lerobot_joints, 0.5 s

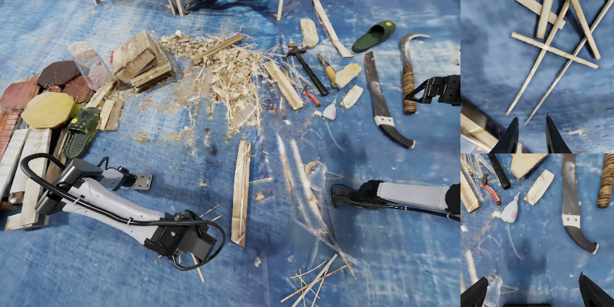R joints -14 78 98 -85 -6 -11, 273 -538 303, 45 1 -89, -2 -100 -2, 92. L joints -114 114 88 -63 -2 95, -145 139 69, 3 -4 -100, 48 88 -2, 25. Camera -82 -2 722, 32 7 -94, 8 -100 -4
{"right_j1.pos": -13.9, "right_j2.pos": 77.7, "right_j3.pos": 97.7, "right_j4.pos": -84.6, "right_j5.pos": -6.3, "right_j6.pos": -10.5, "right_grip.pos": 100, "left_j1.pos": -113.6, "left_j2.pos": 114.0, "left_j3.pos": 88.2, "left_j4.pos": -63.3, "left_j5.pos": -2.3, "left_j6.pos": 95.1, "left_grip.pos": 27}

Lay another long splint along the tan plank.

{"right_j1.pos": -13.9, "right_j2.pos": 77.7, "right_j3.pos": 97.7, "right_j4.pos": -84.6, "right_j5.pos": -6.3, "right_j6.pos": -10.5, "right_grip.pos": 100, "left_j1.pos": -123.9, "left_j2.pos": 104.6, "left_j3.pos": 77.2, "left_j4.pos": -63.2, "left_j5.pos": 0.4, "left_j6.pos": 99.1, "left_grip.pos": 28}
